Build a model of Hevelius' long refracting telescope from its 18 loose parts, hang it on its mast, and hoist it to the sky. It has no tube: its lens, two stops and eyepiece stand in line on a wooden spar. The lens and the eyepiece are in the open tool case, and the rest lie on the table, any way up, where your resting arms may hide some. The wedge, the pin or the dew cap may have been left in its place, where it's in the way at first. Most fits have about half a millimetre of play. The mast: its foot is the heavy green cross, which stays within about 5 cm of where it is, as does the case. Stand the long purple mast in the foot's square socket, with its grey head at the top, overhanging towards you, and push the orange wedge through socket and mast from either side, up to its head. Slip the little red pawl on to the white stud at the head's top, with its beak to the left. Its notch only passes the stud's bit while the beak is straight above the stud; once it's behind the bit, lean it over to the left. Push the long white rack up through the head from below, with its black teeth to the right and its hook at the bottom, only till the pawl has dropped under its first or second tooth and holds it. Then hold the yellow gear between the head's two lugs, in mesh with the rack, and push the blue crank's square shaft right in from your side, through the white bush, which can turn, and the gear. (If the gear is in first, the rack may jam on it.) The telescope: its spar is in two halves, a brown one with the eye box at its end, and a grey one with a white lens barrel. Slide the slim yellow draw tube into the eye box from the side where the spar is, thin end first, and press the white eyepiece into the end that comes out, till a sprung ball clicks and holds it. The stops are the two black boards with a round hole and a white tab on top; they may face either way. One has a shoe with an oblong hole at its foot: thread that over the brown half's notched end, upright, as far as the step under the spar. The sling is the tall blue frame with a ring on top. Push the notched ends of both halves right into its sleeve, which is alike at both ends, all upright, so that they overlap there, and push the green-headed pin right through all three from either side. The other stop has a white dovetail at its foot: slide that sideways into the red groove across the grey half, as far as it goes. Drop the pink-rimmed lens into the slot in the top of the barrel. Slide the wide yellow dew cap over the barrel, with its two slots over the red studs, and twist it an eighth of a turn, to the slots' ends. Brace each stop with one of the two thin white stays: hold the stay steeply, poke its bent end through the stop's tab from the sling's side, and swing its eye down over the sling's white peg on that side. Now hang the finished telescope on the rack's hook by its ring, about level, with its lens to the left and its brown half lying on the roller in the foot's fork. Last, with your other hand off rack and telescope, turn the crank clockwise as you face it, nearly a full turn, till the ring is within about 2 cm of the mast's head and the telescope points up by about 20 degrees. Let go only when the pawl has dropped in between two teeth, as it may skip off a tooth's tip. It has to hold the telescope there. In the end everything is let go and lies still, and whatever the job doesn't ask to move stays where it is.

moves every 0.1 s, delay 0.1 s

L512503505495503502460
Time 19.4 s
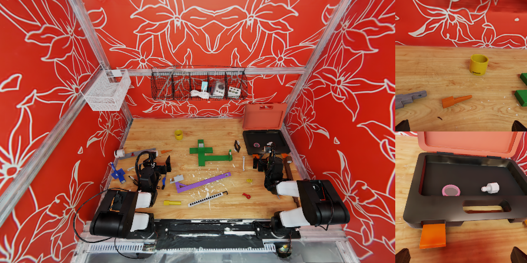C550 R597706376515545588599485491096 L447693369506520598600495495097

L525506510489506504460
L543510514482510507461
L553510515478512511480
L558519506473514516490
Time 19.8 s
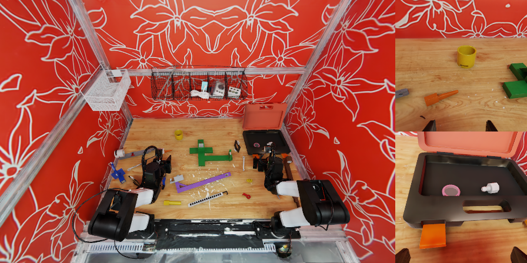C550 R597706376515545588599485491096 L460694373516532593599497484038

L557529495470515521500
L555536481468515527500
L552536471468516530500
L546530462471517533500
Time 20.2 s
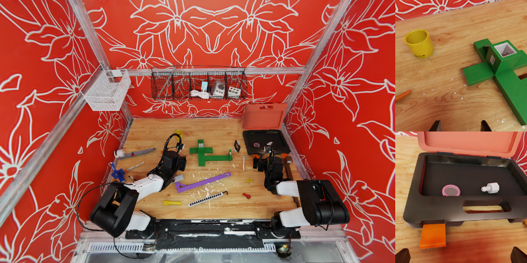C550 R597706376515545588599485491096 L482700371525560576593509463038

L540524456474518535500
L530520449478519538500
L524516445480520540500
L514510443484521541500
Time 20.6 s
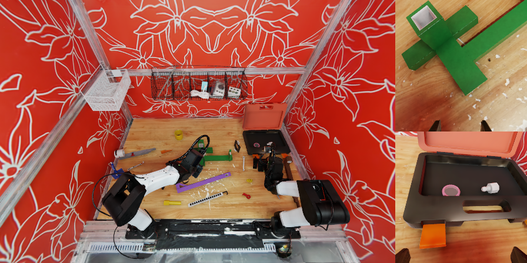C550 R597706376515545588599485491096 L500705358518581555576524439038

L508504443486521540500
L498501448490520538500
L493498454493518536500
L487502466495515531500
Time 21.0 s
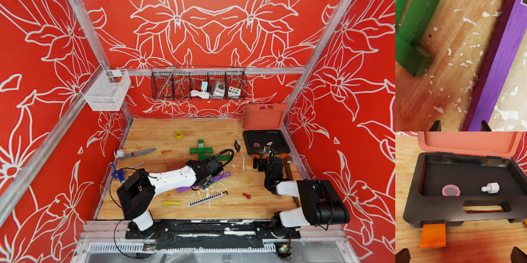C550 R597706376515545588599485491096 L508705341502591542549536420038

L485506476497513527500
L485505488499508520500
L488500496500504513500
L493495501501502508500
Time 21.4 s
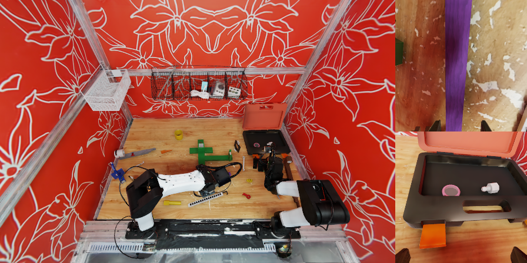C550 R597706376515545588599485491096 L505708334488591539533541415038

L497493502502502505500
L497494502502502504500
L497495502502501504500
L498496501501501503500
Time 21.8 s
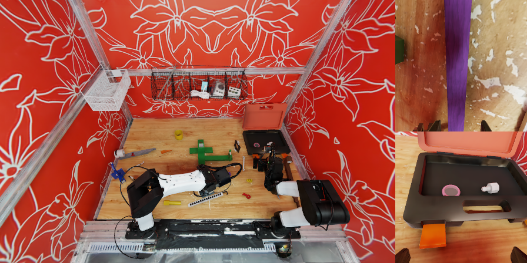C550 R597706376515545588599485491096 L505707335487591540531542415038

L499498500
L499500500
hold
hold
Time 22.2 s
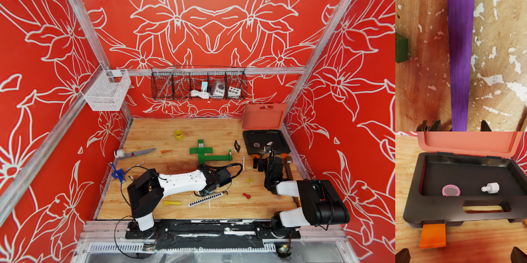C550 R597706376515545588599485491096 L504706335485590541530543415038

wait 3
L500506505
L499513509501500500500
L499513509
L498516509
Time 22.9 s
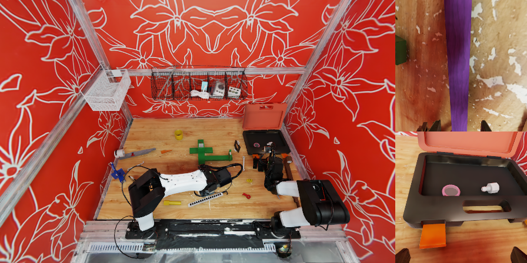C550 R597706376515545588599485491096 L506708336486590541528544415038

L495517509
L493518509
L493517508501499501500
L494515507
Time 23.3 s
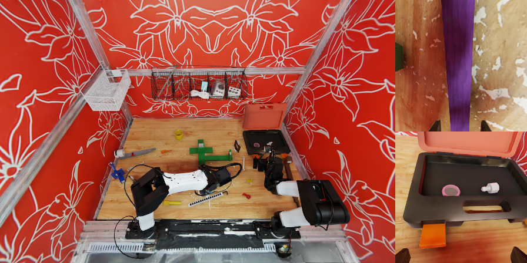C550 R597706376515545588599485491096 L505711338485590541528544415038

L494515506
L494514507
L493515507
L493512505
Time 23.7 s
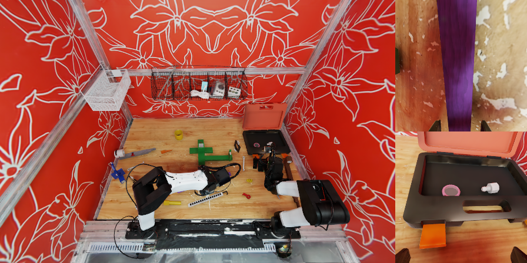C550 R597706376515545588599485491096 L505714339486589542528545415038

L493510503
L494507502
L494507502
L493507501
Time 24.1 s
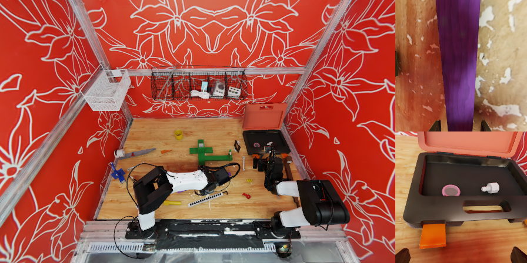C550 R597706376515545588599485491096 L505715340486589543528545415038

L493507501
L494505501
L497503501
hold
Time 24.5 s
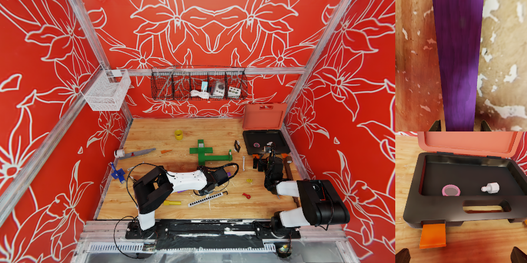C550 R597706376515545588599485491096 L504716340485589542529545415038

hold
hold
L499500500500500500462
L499500500500500500462
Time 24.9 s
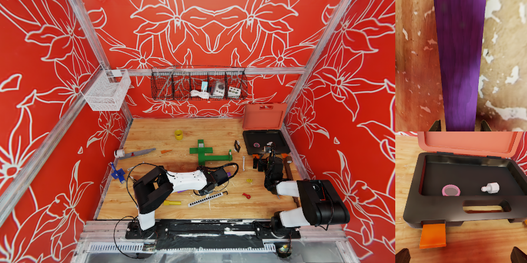C550 R597706376515545588599485491096 L504716340485589542529545415022

L499500500500500500479
L500500500500500500479
L500500500500500500479
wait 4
L500487500
L500474500
L501455500497494495490
L503438501494489489490
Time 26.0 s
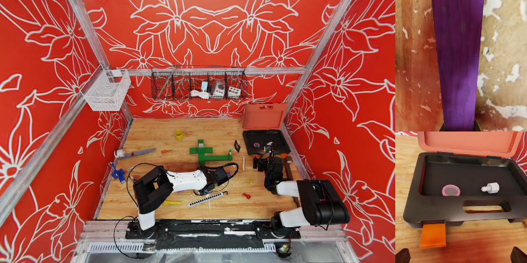C550 R597706376515545588599485491096 L503715340483590541528544415022

L506437502491481480490
L506445499487475475490
L505459494483471474490
L505468491480469474490
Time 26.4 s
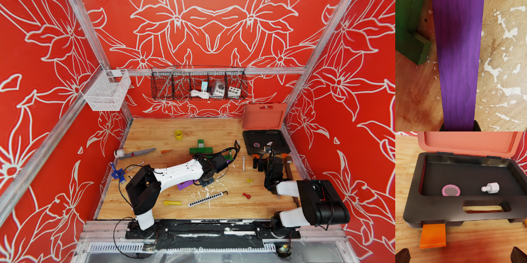C550 R597706376515545588599485491096 L504700343493595530554529421022

L509468490479469472490
L512464491479468471490
L515460492479468470490
L517457493478468470490
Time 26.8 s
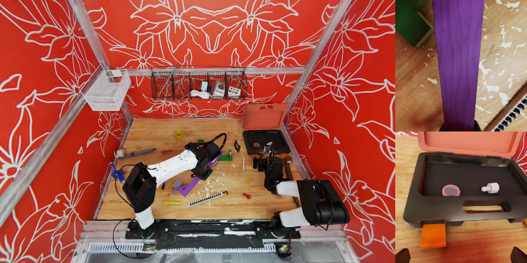C550 R597706376515545588599485491096 L504696344508599511581500441022

L518456492477469470490
L518455492476469470490
L518455491474470471490
L519453491473471471490
